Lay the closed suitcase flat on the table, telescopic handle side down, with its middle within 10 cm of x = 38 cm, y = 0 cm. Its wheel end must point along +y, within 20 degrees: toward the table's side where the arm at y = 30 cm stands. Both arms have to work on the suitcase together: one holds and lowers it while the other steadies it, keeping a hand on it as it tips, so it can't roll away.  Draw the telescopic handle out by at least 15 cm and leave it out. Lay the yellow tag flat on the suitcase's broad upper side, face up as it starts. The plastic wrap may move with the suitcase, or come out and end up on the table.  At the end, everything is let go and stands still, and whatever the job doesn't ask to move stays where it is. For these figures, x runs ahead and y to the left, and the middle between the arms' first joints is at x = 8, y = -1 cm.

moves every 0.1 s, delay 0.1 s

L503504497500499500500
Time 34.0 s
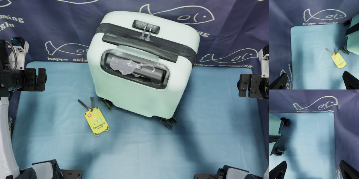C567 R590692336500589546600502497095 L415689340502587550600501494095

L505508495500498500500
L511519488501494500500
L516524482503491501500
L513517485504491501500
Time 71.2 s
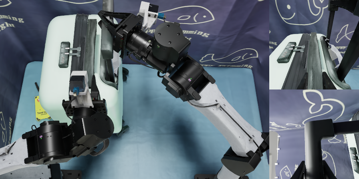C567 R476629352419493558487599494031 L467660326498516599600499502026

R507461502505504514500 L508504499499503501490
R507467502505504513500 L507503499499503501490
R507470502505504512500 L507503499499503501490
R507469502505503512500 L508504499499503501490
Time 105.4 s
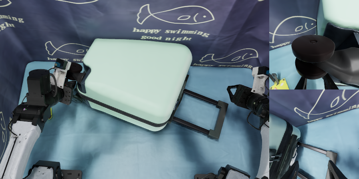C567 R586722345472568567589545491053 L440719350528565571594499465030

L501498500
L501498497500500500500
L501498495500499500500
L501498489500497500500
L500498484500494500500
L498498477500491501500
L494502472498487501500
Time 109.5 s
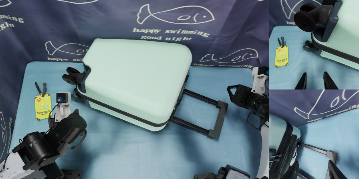C567 R586722345472568567589545491053 L444716322500564577600498502031

L496489508488488485515
L497490507486488483510
L498492506485488482515
L500492504485488481510
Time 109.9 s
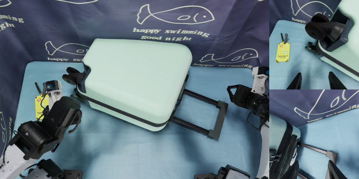C567 R586722345472568567589545491053 L441710327496571570597487518050

L500492503484488481514
L500492503484487480510
L500492503484487480515
L500493502484487480510
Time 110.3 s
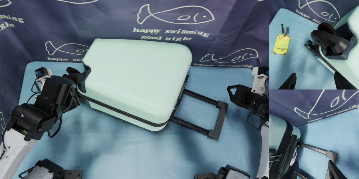C567 R586722345472568567589545491053 L439705332498581559590476536068

L501494503484486480511
L502497506484486480507
L504502509484486480508
L504505512484486479500
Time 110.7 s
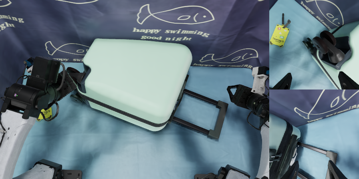C567 R586722345472568567589545491053 L437701337503588548578468554081

L505506514484485479505
L506505515484485479500
L507505515485485480505
L507504512486487481500
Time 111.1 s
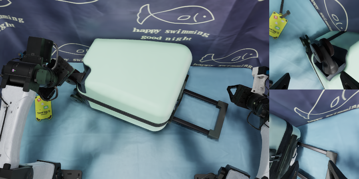C567 R586722345472568567589545491053 L436702344511592537562465570087

L506504507488489484500
L506503504489490486500
L506503502491492487500
L506503502491493488500
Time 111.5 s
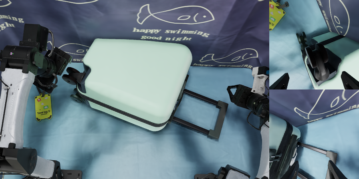C567 R586722345472568567589545491053 L436702350518594530549465580089

L505504502491493489500
L505503501492494491500
L505503501493494491505
L505503500493494491505
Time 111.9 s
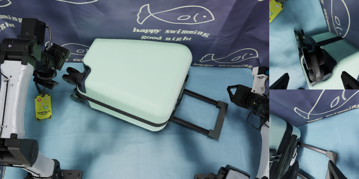C567 R586722345472568567589545491053 L436702352522594526542467585090

L505503499494496492500
L505503497494497494500
L505503495495499495500
L504503495496499496500
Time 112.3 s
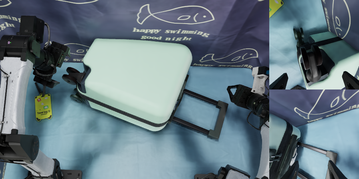C567 R586722345472568567589545491053 L436702353525594525537467587093

L504503495496499496500
L504504495496499496500
L503503496497499497500
L502503497497500498500
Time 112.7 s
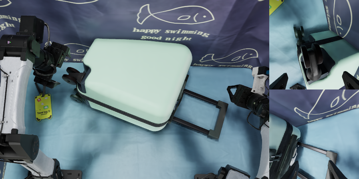C567 R586722345472568567589545491053 L437702353526594523536468587093

L502503498
L501503499
hold
hold
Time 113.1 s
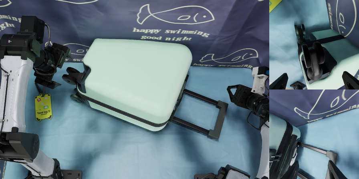C567 R586722345472568567589545491053 L438703352528594521536470588093

hold
L500505500
L500510501501499500500
L501522502502499500494
L502528504504499501494
L504523506506499501492
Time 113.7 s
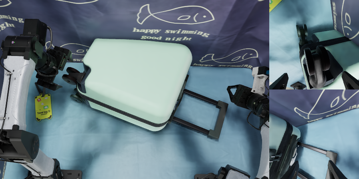C567 R586722345472568567589545491053 L438709352528595517535473590091

L505515510508499501500
L505510513508499501495
L506510511507500501500
L505507509506500501500
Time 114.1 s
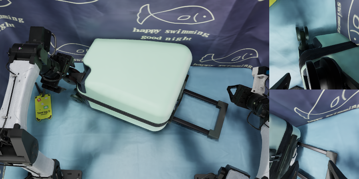C567 R586722345472568567589545491053 L438717353528594519533472590084

L504505507506501501500
L503500505505501501469
L502497503505501502469
L502496501504501502484
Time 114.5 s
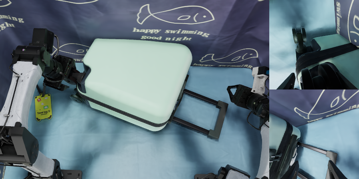C567 R586722345472568567589545491053 L439720355528593522533469589061

L501497498502501502500
L501497496
L501497496
L501497497502500502466
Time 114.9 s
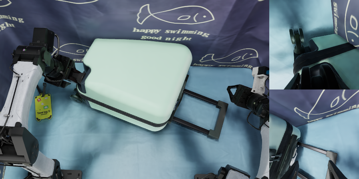C567 R586722345472568567589545491053 L440719356528593523533468589053

L500498497501500501466
L498501495499500501477
L498501495498500500477
L498501495498500500476
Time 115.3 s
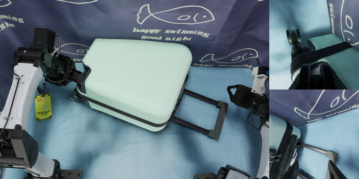C567 R586722345472568567589545491053 L440718357528593526534465587043

L499501495
L500501495
L500500493498499500490
L500501491
L499501487499497500490
L499500484499496500490
L500500480499494501490
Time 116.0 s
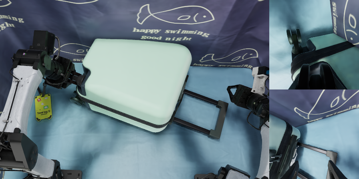C567 R586722345472569567589545491053 L440718353528593525532466589043

L500500478500492501490
L500500476500491501490
L501500474500490501490
L502500474500489501490
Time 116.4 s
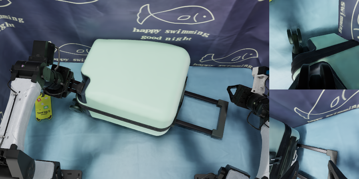C567 R586722345472568567589545491053 L440718345526593526526467591043

L503500474501488501490
L505500474500487500490
L505500477500488500490
L504500486500490499490
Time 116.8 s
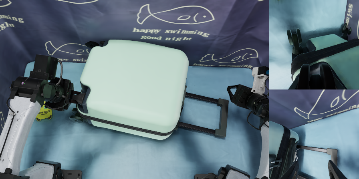C567 R586722345472568567589545491053 L441718334522593529519467592043

L504500490500490499490
L504499493500491499490
L503499493500490499490
L502499495500491499490
